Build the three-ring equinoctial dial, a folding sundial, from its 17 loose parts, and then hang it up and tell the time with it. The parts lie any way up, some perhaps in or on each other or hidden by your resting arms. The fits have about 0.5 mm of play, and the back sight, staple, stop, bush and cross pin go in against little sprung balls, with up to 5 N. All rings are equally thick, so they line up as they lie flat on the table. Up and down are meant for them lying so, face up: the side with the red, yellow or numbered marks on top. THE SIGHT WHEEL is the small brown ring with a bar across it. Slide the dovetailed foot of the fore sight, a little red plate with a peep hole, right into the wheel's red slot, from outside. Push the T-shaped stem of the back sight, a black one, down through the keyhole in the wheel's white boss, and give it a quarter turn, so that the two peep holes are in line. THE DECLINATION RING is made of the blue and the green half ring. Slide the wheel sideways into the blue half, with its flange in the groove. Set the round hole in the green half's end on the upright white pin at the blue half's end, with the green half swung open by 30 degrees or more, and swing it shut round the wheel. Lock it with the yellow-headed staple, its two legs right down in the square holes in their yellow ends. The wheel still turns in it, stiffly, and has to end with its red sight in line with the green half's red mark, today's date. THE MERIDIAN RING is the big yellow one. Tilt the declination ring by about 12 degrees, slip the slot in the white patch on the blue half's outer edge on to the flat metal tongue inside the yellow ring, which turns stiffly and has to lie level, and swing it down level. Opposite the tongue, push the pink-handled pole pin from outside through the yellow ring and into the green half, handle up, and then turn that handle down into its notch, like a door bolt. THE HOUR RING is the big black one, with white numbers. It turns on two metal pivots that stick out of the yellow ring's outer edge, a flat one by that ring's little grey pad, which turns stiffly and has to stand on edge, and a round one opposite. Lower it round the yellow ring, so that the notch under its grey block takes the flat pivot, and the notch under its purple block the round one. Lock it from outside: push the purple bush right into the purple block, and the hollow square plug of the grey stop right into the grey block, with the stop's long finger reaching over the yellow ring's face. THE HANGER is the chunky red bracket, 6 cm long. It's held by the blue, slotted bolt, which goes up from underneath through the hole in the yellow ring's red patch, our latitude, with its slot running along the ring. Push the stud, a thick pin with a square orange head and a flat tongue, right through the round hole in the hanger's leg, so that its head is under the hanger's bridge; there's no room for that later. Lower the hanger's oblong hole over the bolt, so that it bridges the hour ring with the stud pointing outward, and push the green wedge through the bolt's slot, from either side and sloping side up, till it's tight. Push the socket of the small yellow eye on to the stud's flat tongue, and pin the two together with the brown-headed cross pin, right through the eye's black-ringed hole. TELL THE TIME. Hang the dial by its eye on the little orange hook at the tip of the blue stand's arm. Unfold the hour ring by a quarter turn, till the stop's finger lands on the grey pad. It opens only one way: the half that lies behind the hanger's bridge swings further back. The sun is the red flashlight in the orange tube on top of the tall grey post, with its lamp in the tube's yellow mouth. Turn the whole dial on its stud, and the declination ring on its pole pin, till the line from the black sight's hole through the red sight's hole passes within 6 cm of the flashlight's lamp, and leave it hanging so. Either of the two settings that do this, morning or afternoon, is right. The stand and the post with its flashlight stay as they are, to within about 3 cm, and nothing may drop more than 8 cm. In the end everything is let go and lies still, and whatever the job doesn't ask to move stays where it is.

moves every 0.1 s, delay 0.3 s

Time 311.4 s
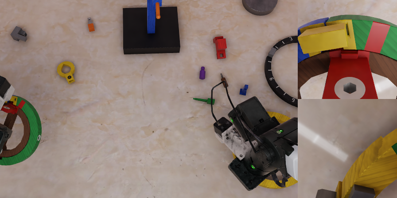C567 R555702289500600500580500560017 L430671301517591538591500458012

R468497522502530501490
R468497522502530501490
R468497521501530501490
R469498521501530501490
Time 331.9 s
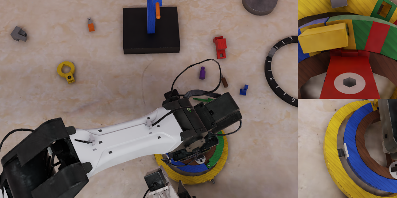C567 R514696279499566575589467530031 L528704304519597512591478535011

L501500500498501502490
L500500500498501502490
L500500500498501502490
L499500500498501503490
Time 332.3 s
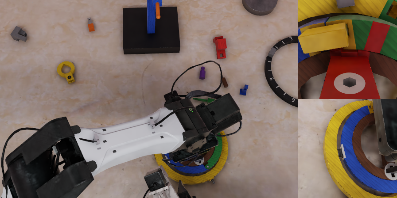C567 R514696279499566575589467530031 L527706304516598511592481535011

L499500500498501503490
L499501500497501503490
L498501499497501503490
L497501498498501503490
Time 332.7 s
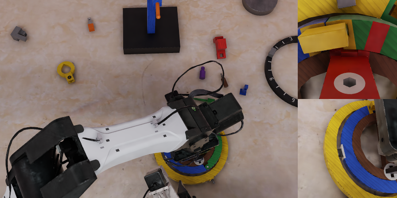C567 R514696279499566575589467530031 L527706304515598510592483535012

L496501496498501502490
L497500497498501502490
L497500498
L498500498
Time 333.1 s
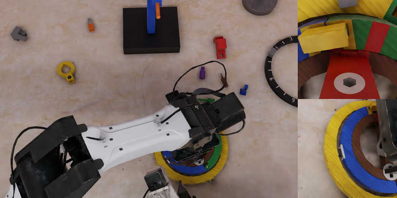C567 R514696279499566575589467530031 L527707304512599509592486535012

L498500499
L498500499
L498500499
L499500498
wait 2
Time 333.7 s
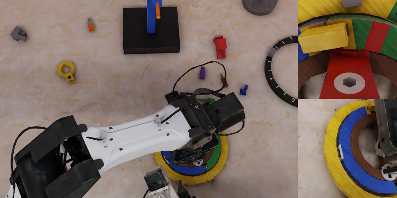C567 R514696279499566575589467530031 L526707304511599508593487535012

hold
hold
hold
hold
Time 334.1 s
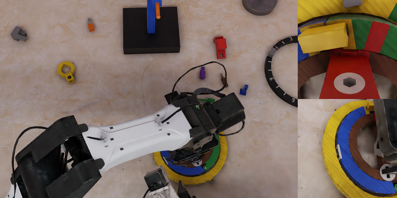C567 R514696279499566575589467530031 L526707303510599508593488535012

hold
hold
hold
L499501500499499502490
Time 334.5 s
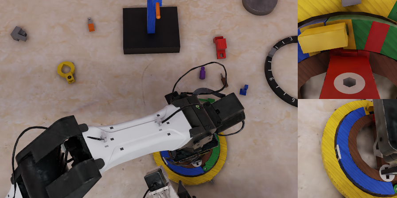C567 R514696279499566575589467530031 L526707303510599507593488535012

L497503499497499505490
L497505499496499507490
L496507499495499508490
L496506498495499508490
L496506499496499507490
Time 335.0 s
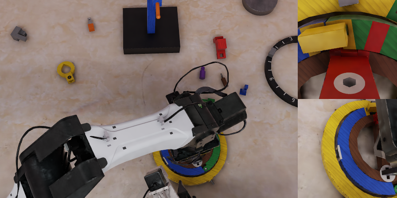C567 R514696279499566575589467530031 L526707303508600506593491535012

L496504498497499505490
L495503498498499503490
L495502498
L495502499
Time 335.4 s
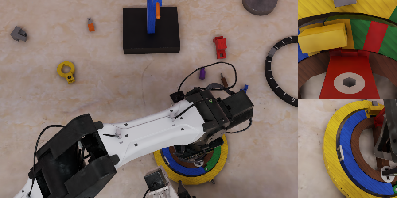C567 R514696279499566575589467530031 L527709303502600502594498535012

L495502499
L496502499
L496502499
L496502499
L497502500
